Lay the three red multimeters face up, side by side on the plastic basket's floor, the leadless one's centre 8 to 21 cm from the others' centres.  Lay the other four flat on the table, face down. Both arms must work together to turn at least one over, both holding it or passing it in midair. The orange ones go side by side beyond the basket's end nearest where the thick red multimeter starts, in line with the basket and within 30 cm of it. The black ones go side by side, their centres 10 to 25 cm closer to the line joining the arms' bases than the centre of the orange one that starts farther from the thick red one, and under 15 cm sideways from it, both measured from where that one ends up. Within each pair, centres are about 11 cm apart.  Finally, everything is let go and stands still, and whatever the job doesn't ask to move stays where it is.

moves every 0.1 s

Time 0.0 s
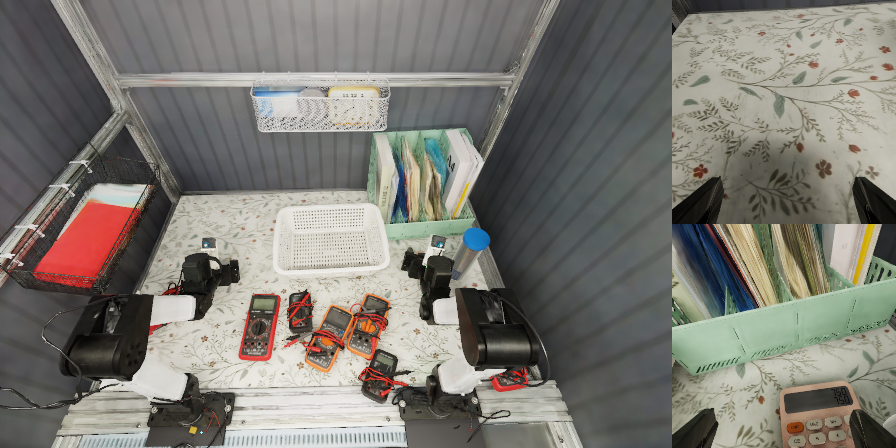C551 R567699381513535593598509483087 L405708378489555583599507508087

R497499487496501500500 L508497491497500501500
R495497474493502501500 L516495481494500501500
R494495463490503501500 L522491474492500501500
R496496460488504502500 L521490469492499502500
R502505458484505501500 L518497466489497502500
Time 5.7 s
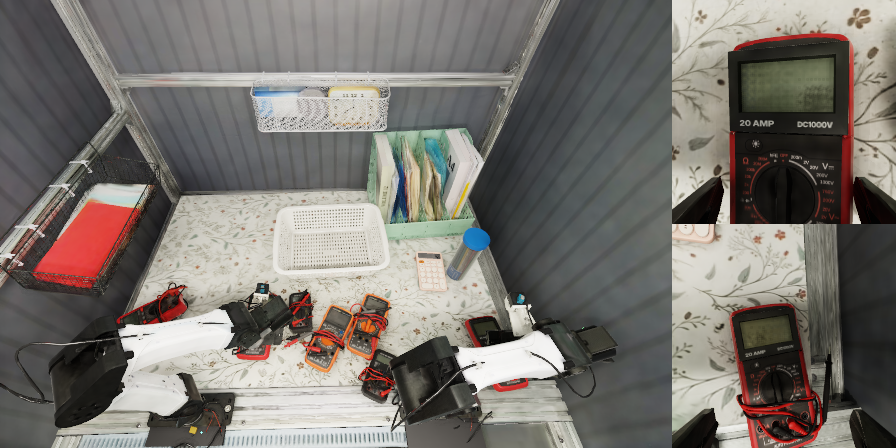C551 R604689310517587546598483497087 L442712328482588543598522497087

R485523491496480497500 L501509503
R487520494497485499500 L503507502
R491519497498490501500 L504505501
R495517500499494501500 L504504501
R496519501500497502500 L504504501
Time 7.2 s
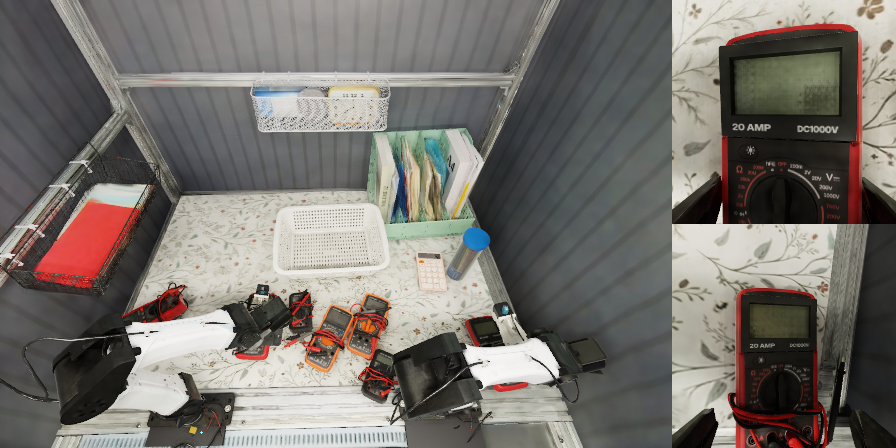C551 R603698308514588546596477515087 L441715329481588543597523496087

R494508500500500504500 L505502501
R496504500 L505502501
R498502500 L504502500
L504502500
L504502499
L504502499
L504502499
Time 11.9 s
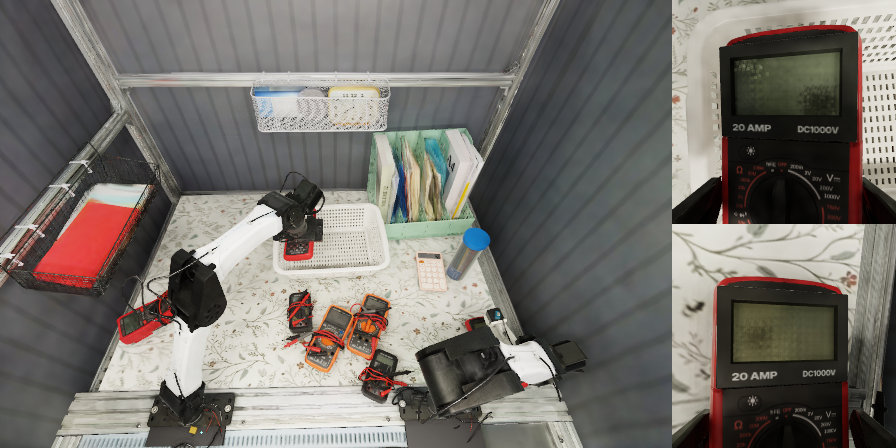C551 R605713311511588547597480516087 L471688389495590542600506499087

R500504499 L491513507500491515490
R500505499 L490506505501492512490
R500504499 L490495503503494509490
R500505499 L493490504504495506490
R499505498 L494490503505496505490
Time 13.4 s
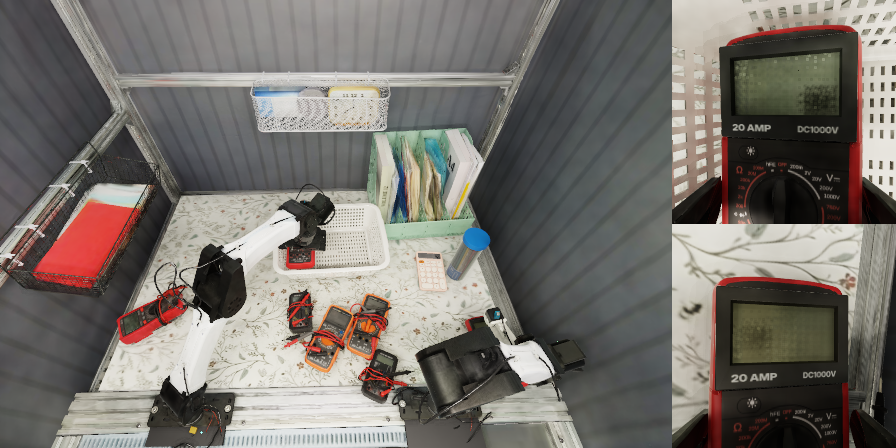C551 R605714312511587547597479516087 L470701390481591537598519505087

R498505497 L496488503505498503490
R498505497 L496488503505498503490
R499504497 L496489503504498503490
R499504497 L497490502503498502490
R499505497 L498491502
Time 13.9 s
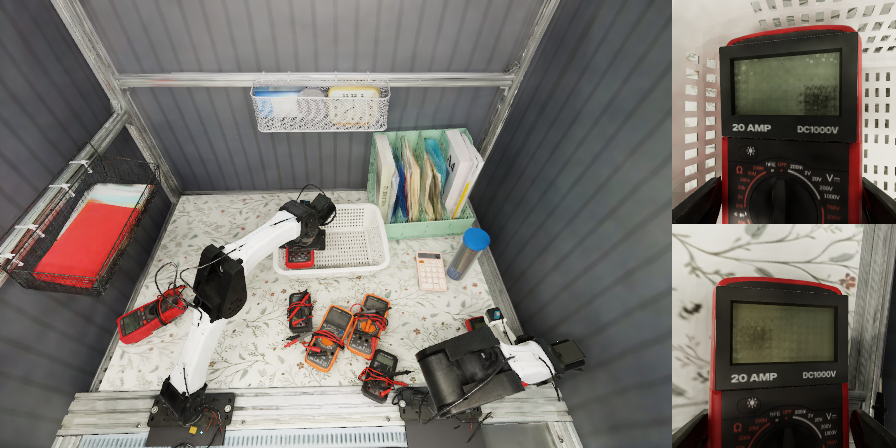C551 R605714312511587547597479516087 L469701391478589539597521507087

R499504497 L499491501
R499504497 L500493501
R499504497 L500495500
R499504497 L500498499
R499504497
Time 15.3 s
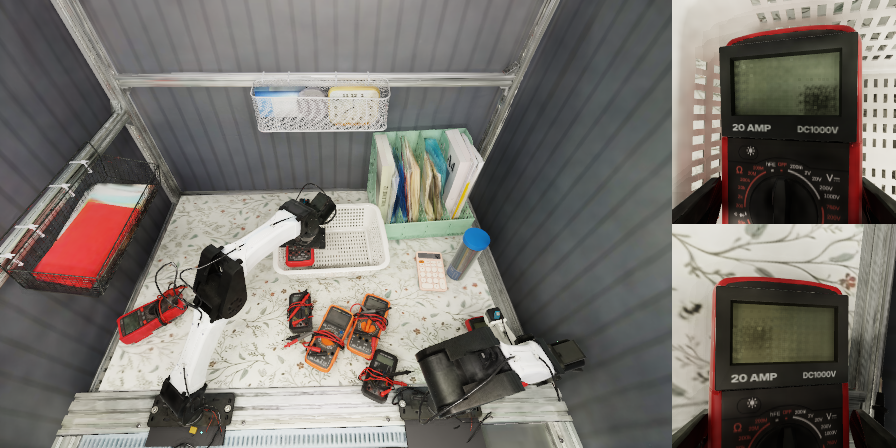C551 R605714312511587547597479516087 L469700392477589540597521508087

R499504497 L501525501
R499504497 L501524501
R499504497 L500525500
R499504497 L500522500
R499504497 L500519500
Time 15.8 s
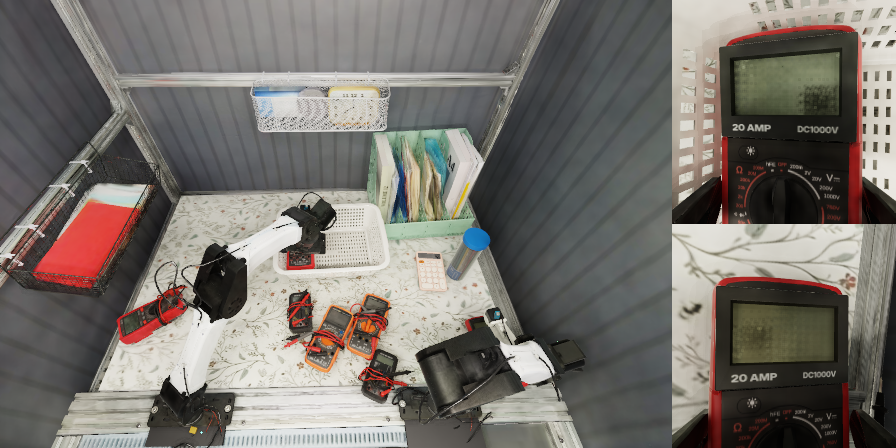C551 R605714312511587547597479516087 L469706391477589540597521508087

R499504497 L500517500
R499504497 L500518499
R499504497 L499516499
R499504497 L499515499
R499504497 L499515498
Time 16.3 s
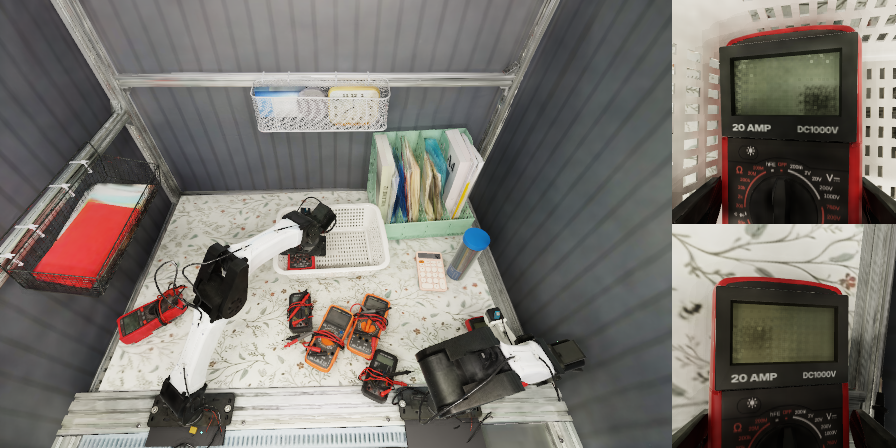C551 R605714312511587547597479516087 L469710392478589541597521508087

R499504497 L499513498
R499504497 L498511498
R499504497 L499508498
R499504497 L498508498
R499504497 L498508498
R499504497 L498508498
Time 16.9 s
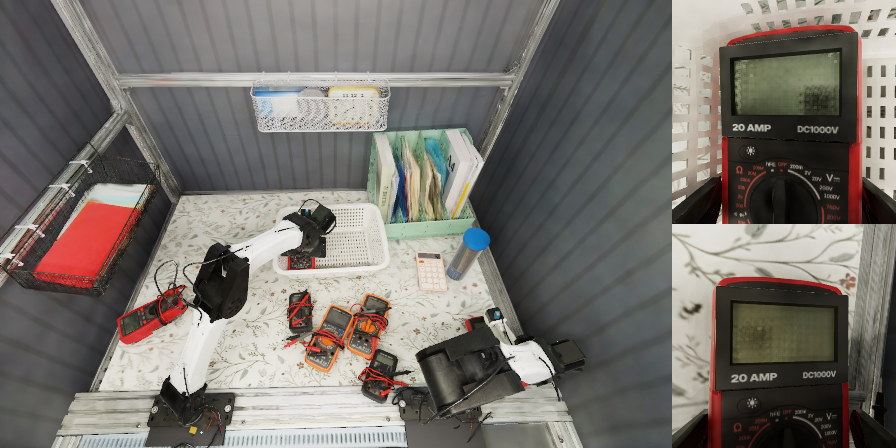C551 R605714312511587547597479516087 L469711391478588541597521508087

R499504497 L498507498
R499504497 L499505498
R499504497 L500502499
R499504497
R499504497
R499504497
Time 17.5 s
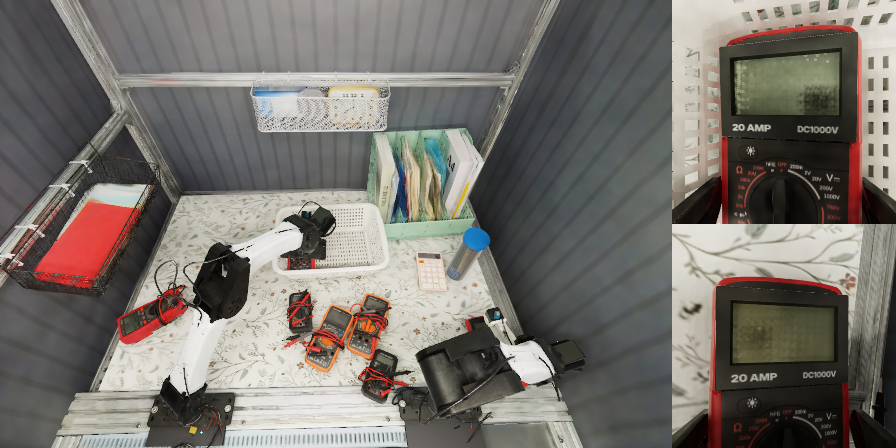C551 R605714312511587547597479516087 L469713391478589540598521506087

R499504497 L500499500500500500514
R499504497
R499504497
R499504497
R499504497
R499504497
R499504497
R499504497
R499504497
R499504497
R499504497
R499504497
R499504497
R499504497 L500500500496499500500
R499504497 L500499499491498499500
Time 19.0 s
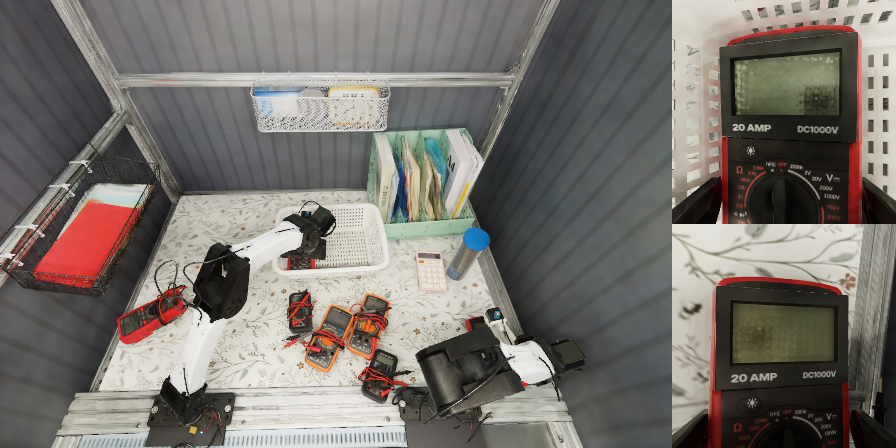C551 R605714312511587547597479516087 L469711391479590539598521506087

R499504497 L501500499488498499500
R499504497 L499509497485497500500
R499504497 L494518491486497502500
R499504497 L493522488488498503500
R499504497 L494520487491498503500
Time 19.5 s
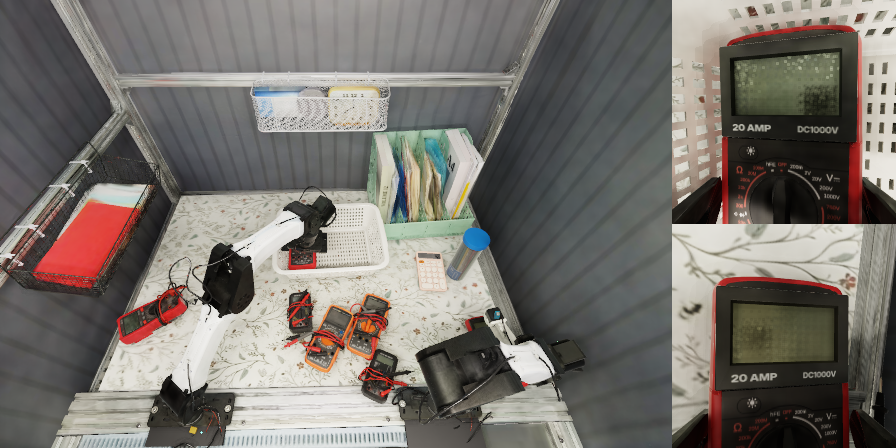C551 R605714312511587547597479516087 L470708392480593531598520505087

R499504497 L497517492494498502500
R499504497 L498516496496498501500
R499504497 L499515497496498501500
R499504497 L499513498497498501500
R499504497 L499507499
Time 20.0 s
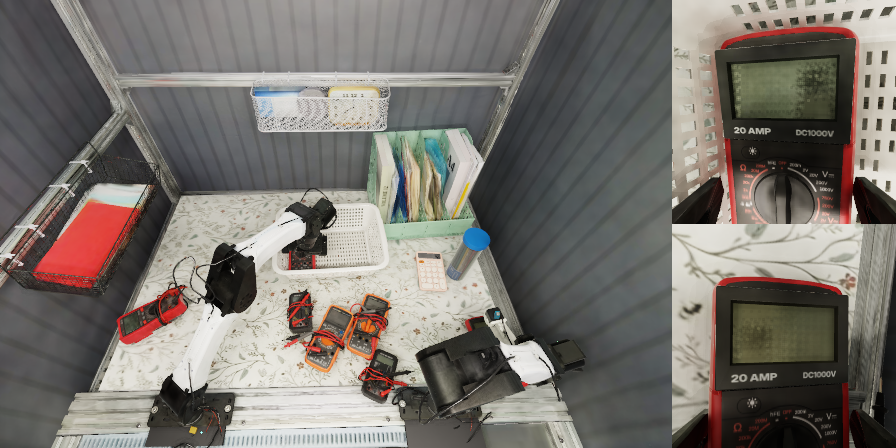C551 R605714312511587547597479516087 L470711391479594528598521505087

R499504497 L498505498
R499504497 L498506498
R499504497 L498506498
R499504497 L498506498
R499504497 L499504498
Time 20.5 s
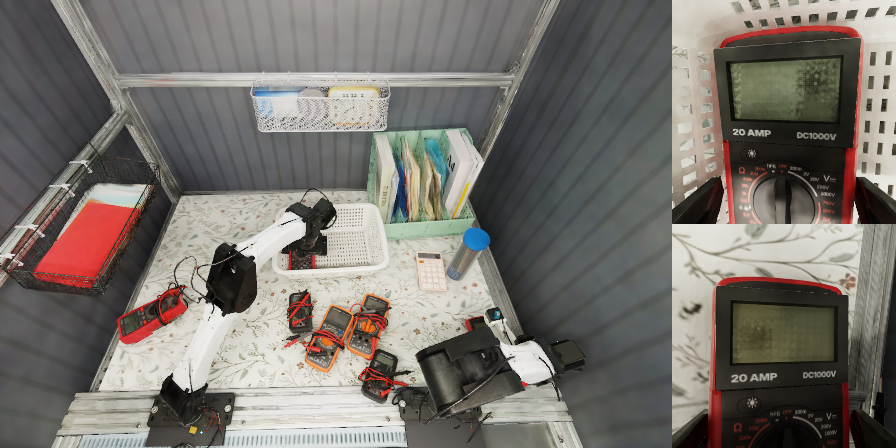C551 R605714312511587547597479516087 L470712391478594527598521506087

R499504497 L499502498
R499504497 L500501498
R499504497 L500501498
R499504497 L500501498
R499504497
R499504497
R499504497
R499504497
R499504497
R499504497
R499504497
R499504497
R499504497
R497497495 L503489499
R495489494 L506479497
R487481499499499501490 L506469495500501500500
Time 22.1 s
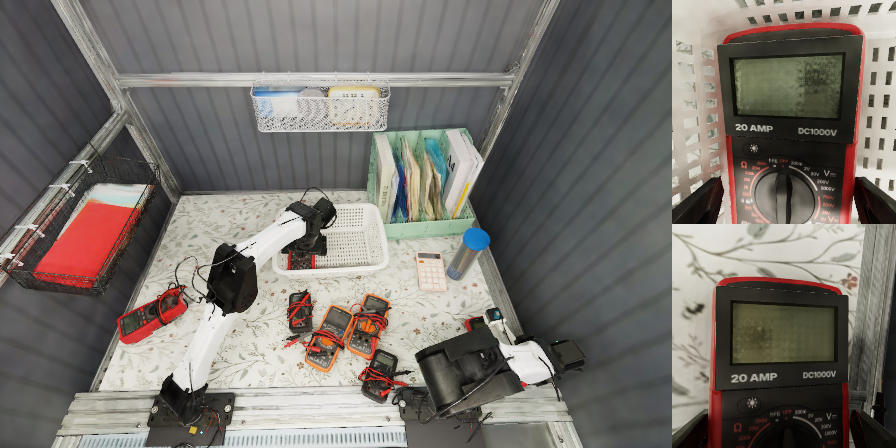C551 R604713311510588547597481516087 L469710391478594526598521506087

R480473505 L506463494501502500500
R478468514502498499490 L503464488500505501500
R478465522504499499490 L499464485499507502500
R479466525506501499490 L495460484500509502500
R480466526506502499490 L493451485502511501500
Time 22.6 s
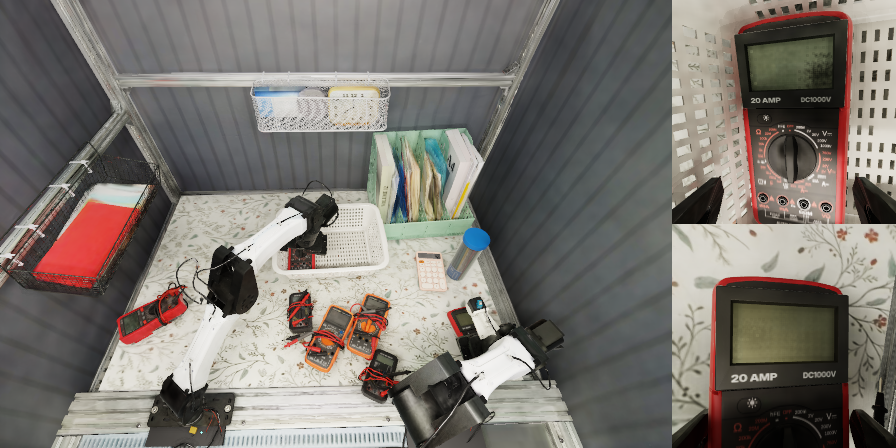C551 R591707317504588547596484522087 L469703386476594523597525501087

R481466527507503499490 L489447484502512500500
R482465528507504499490 L486449484502513500500
R483464529508505498490 L482458483500513501500
R484463530508506498490 L478465484499513501500
R485462532509507498490 L476470485498512501500
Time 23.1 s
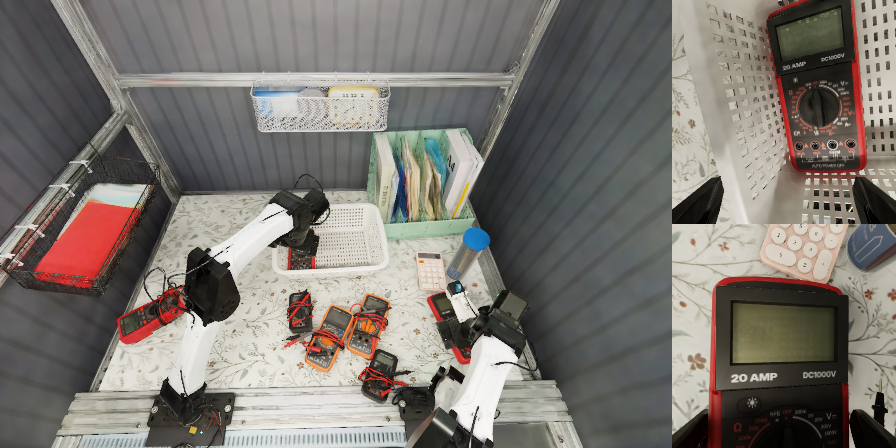C551 R578701326499587549595486527087 L463691379477594524595527487087

R487461533510508497490 L473472486498511501500
R488459535511508497490 L472474488498510500500
R488458538512508496490 L472475487498511500500
R489455542514508496490 L472478487498511500500
R488454545516508497490 L472480487498511500500
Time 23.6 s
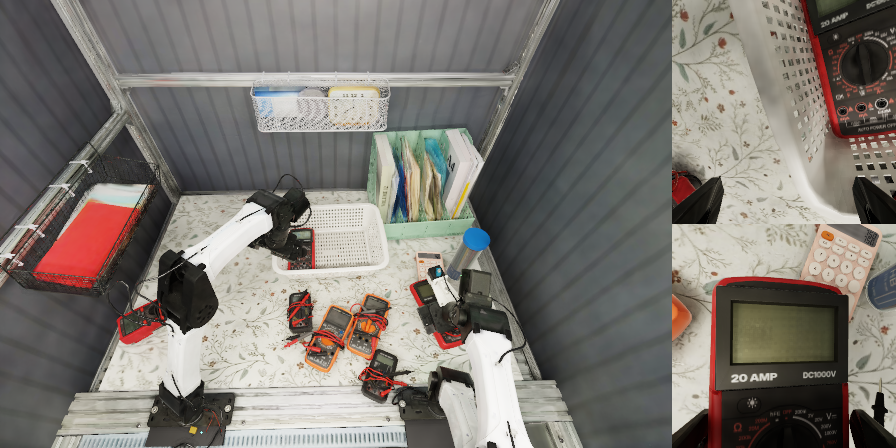C551 R566695333497588548595487529087 L450687372475595519592529476087

R487454546517508498490 L473482488498511500500
R485453548518508498490 L473483489499510499500
R483452549518507498490 L473485489499510499500
R481450550519507499490 L473486489499510499500
R480450551519507500490 L473487491499510499500
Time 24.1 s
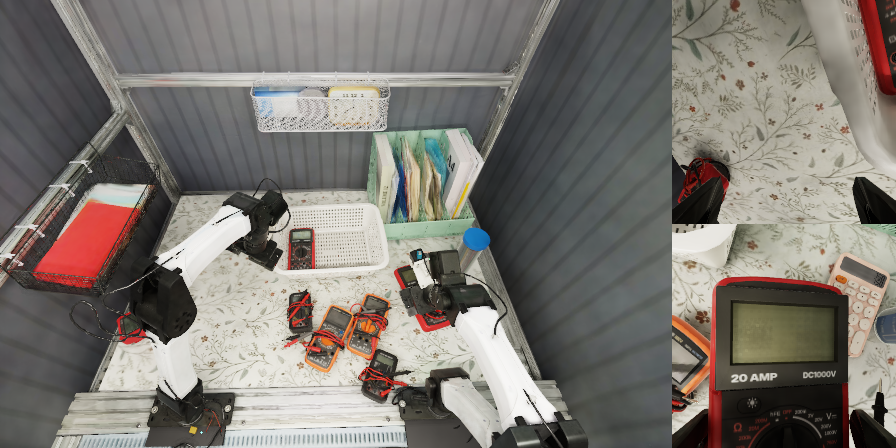C551 R555690342497587549595486529087 L437686366473595512589530465087

R479450552519507500490 L474488491499510500500
R477451552519507501490 L474490491499510500500
R476451552519507501490 L474491491500510500500
R475452551519507502490 L473491492500510500500
R474452551519506502490 L472491492500510500500
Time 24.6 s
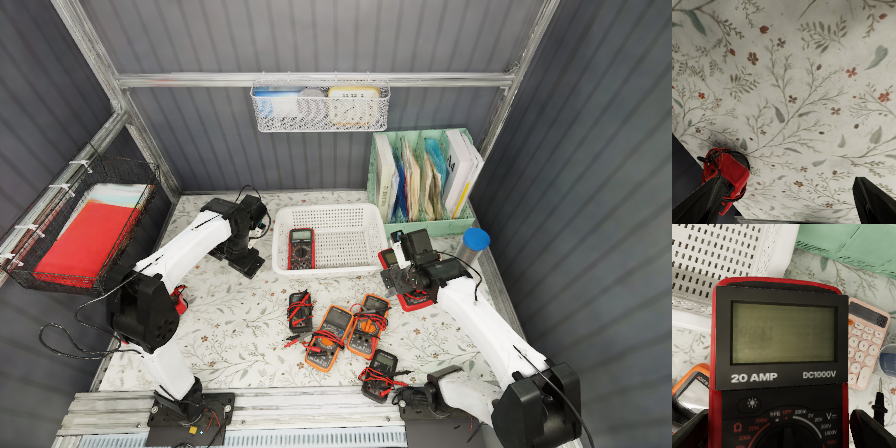C551 R544685354499586551595485528087 L425687361471595508585529456087

R473453551518506503490 L472492493500510501500
R472453551518506503490 L473493492500510501500
R471454552517507503490 L472494493500510501500
R471456552516507503490 L471494493500510502500
R472458552515508503490 L470495494500510502500
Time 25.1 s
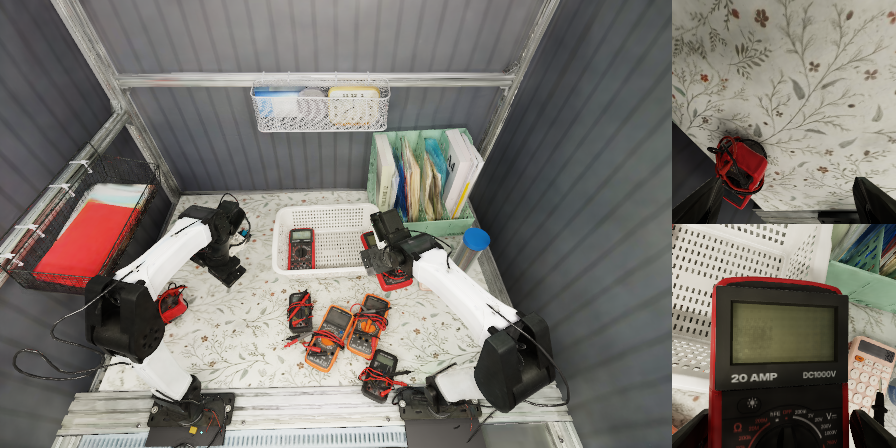C551 R531680366499585553595484527087 L413689355470595503581527448087

R473461551514508503490 L470495494500511503500
R474464549512509503490 L470496494501511503500
R475467548511509503490 L470495494501511503500
R476471547509510502490 L470495494501510503500
R477475546508510501490 L469496495501510504500
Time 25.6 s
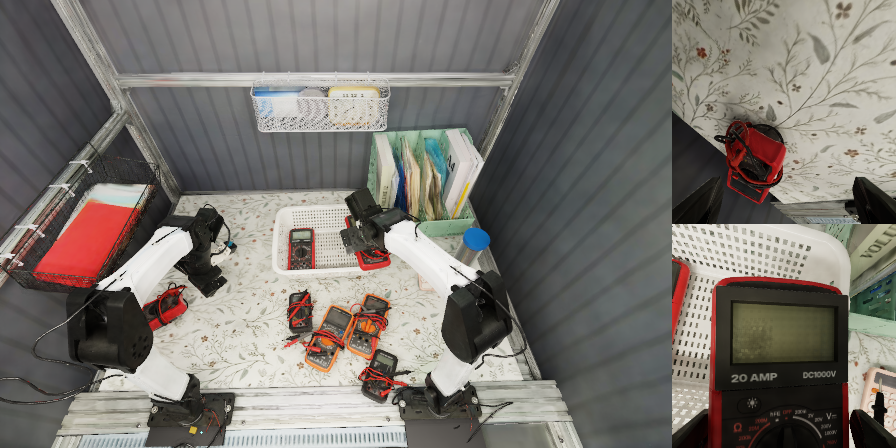C551 R519679381502585553597485521087 L401691350467594499576526440087

R480483544506511500490 L469497495500510504500
R483489542504511499490 L469498495500511504500
R491500535501511498490 L469498495500511504500
R496507530500510496490 L469498495500511504500
R503511521500509495490 L472499497501510504500
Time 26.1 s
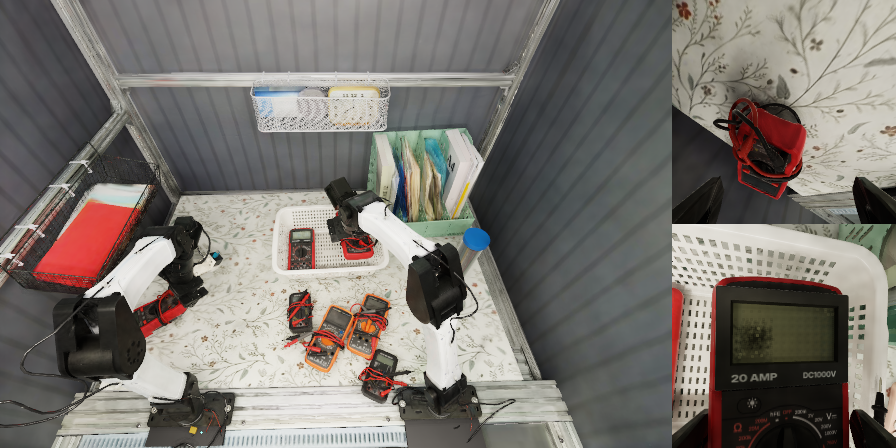C551 R512688392508589544598484514087 L389695344464593495570524433087

R506508518501508495490 L475499499502509504500
R507502517503507496490 L480499501502508503500
R506490518506505497490 L486496504503507503500
R506486519508504498490 L490497506505505502500
R506486519509504499490 L493499506505504502500
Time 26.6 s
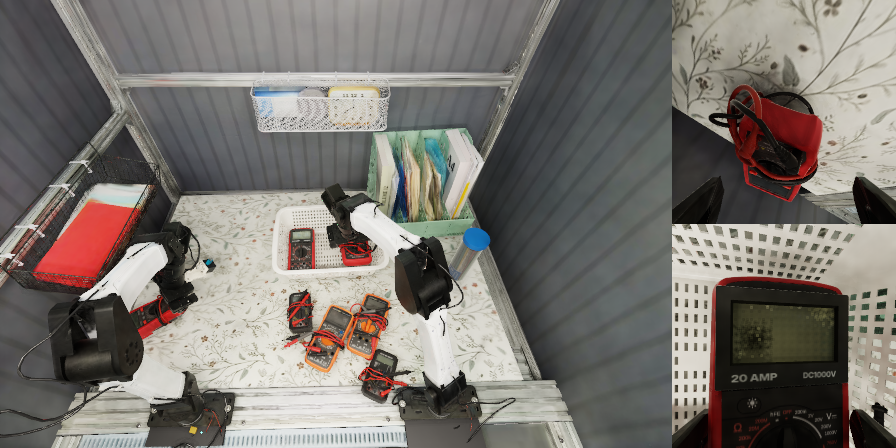C551 R512697391514592536597481512087 L383698342462592495566523428087

R505488519509504499490 L494500505505503502500
R504490518509504498490 L494499506505502502500
R504492519509503498490 L494498507505502502500
R505492519509503498490 L494498506505501501500
R505493519509503499490 L495499506505502501500
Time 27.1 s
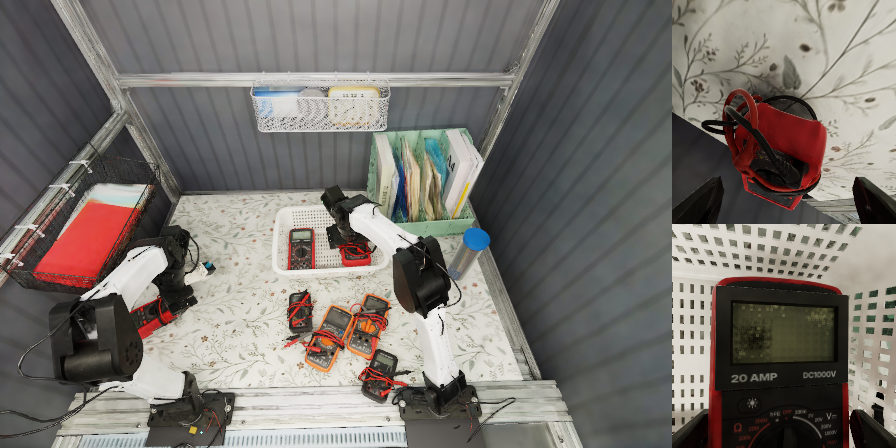C551 R512699392514592535598481511087 L382701342462592496565523428087

R505494518509503498490 L495499505505502501500
R505492517509503498490 L496497506504502501500
R505490517509503498490 L497494507505501501500
R505487517509503498490 L498493507505501501500
R505486518509503498490 L498493506504501501500
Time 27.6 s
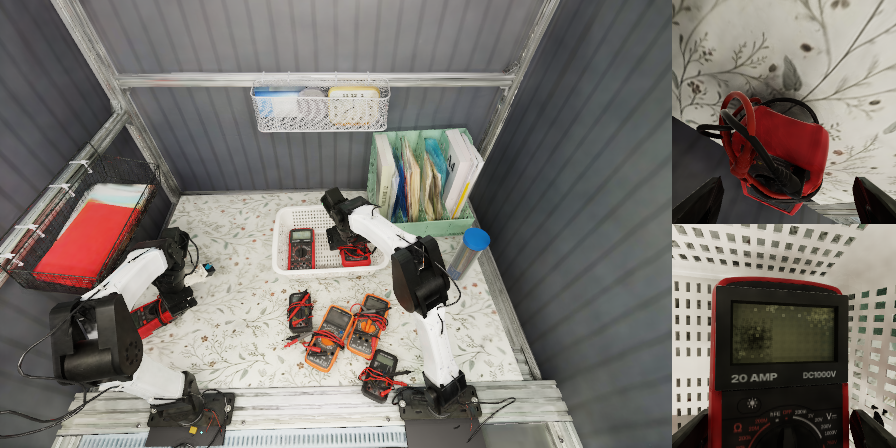C551 R512701392514593535598481511087 L381702342462592496565524428087

R506486518509503498490 L498493506504501501500
R506485518509503498490 L498493505504501501500
R504485516509502499490 L498494504503501501500
R502486513507502500490 L498495503
R501488510506501501490 L499498502
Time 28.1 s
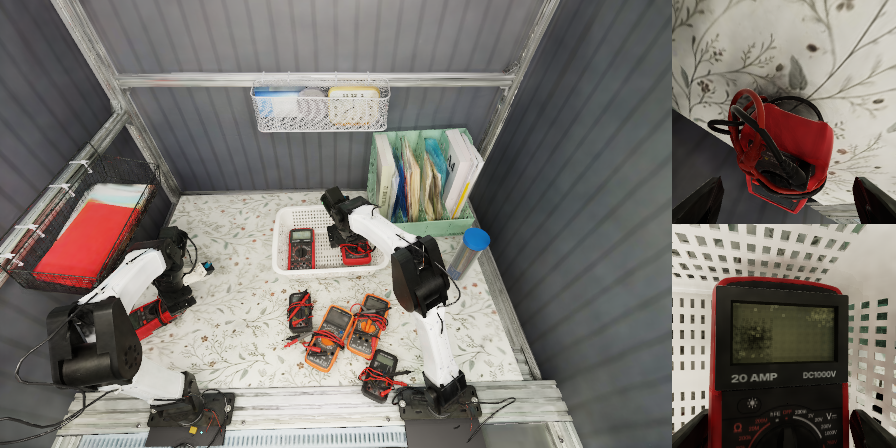C551 R513700395517590540597478508087 L381700343461592499564526427087

R501490506504500501490 L499499501
R500493503
R500495500
R499495499
R499495499
R499495499
R499495499
R499496499
R499496499
R499496499
